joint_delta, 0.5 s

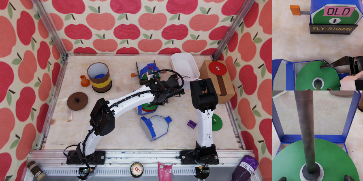R joints 13 131 81 -46 -72 -99, 339 -65 49, -25 92 -31, 97 26 1, 65. L joints -59 121 114 -66 -38 -65, 330 -41 190, 65 11 -75, 19 -98 2, 20. Camera -141 50 963, 51 -1 -86, 0 -100 1

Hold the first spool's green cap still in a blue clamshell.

R499498492506519505501 L506451457550519579480
